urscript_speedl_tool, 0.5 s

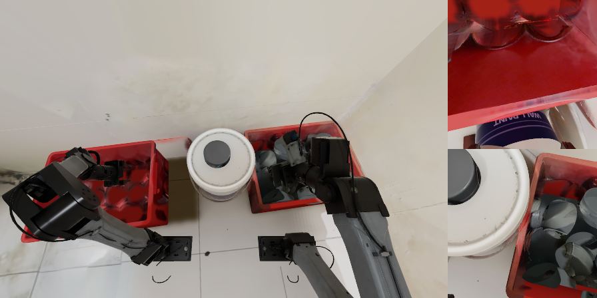R 192 515 197, -22 82 54, 94 2 35, 92. L -432 733 236, 22 94 26, -12 -24 96, 55. Camera 728, 0 90 44, 100 0 0

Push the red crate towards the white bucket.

speedl(in_tool([0.000, 0.001, 0.000, 0.00, 0.00, 0.00]), a=5) # right
rq_move(0) # right
speedl(in_tool([0.000, 0.000, 0.000, 0.00, 0.00, 0.00]), a=5) # left
rq_move(102) # left
